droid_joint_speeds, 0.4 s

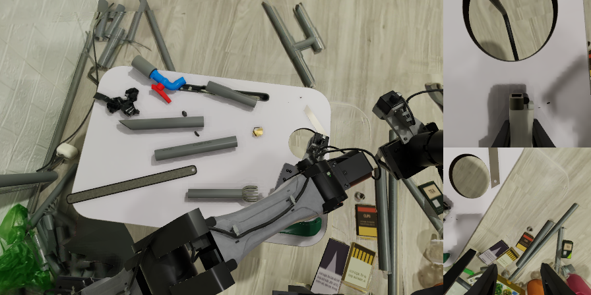R joints -22 100 81 -64 -8 -54, 329 -335 118, 16 11 -98, 53 -85 -1, 49. L joints -59 133 107 -55 -7 -41, 268 -171 16, 18 -5 -98, -30 -95 0, 24. Camera 153 -6 759, 25 1 -97, 7 -100 0

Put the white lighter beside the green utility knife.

[0.00, 0.00, 0.00, 0.00, 0.00, 0.00, 0.47, 0.00, 0.04, 0.07, -0.07, 0.01, 0.01, 0.54]
